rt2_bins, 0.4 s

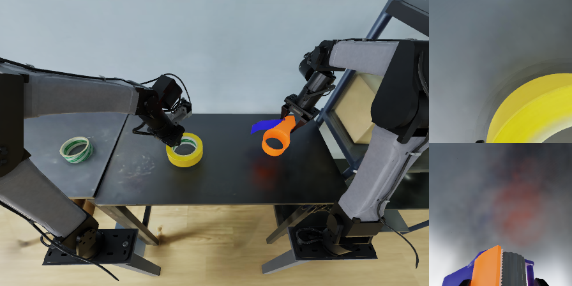R 344 -259 90, -9 26 -96, -73 -67 -11, 45. L 306 127 54, 26 -17 -95, -57 -82 -1, 25. Camera -99 10 551, 62 -3 -78, -2 -100 2

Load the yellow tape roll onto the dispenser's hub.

0 128 128 128 127 128 128 255 135 93 123 128 128 126 255
